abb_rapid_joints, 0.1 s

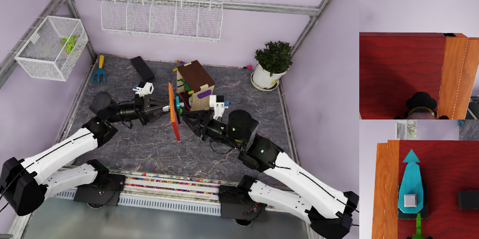R joints 56 47 50 -13 -8 83, 164 -29 353, 45 88 -15, 1 -18 -98, 8. L joints -32 54 34 31 47 -98, 193 39 350, 18 -97 14, -2 14 99, 28. Camera -160 -30 888, 50 3 -87, 10 -100 2
T_ROB_R: MoveAbsJ [56.2,46.8,50.4,-13.0,-8.2,83.2], vmax, fine, tool0;
T_ROB_R: g_MoveTo 8.1;
T_ROB_L: MoveAbsJ [-31.7,54.0,34.5,30.6,46.6,-98.0], vmax, fine, tool0;
T_ROB_L: g_MoveTo 27.8;

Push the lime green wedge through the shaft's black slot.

T_ROB_R: MoveAbsJ [57.0,47.0,50.2,-10.9,-6.5,83.9], vmax, fine, tool0;
T_ROB_R: g_MoveTo 0.0;
T_ROB_L: g_MoveTo 0.0;
